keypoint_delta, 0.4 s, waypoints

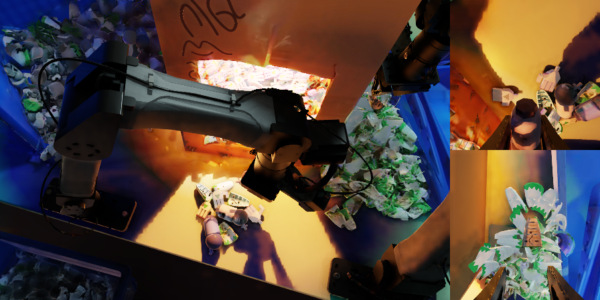R 336 572 410, -3 99 12, 100 3 4, 45. L 76 630 222, -2 100 0, -53 -1 -85, 31. Camera 717, 0 90 43, 100 0 0

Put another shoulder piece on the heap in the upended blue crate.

R500500500496499500505499501 L356474497527504525483492531
